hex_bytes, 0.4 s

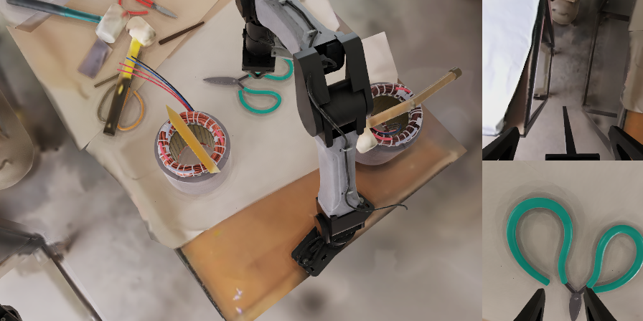R 38 892 476, 0 100 -2, -5 -2 -100, 41. L -351 647 -68, -30 90 32, 68 -3 73, 92. Camera 940, 0 96 28, 100 0 0

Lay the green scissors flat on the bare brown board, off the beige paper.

7FC7E483E80080080092D800800800800800800000
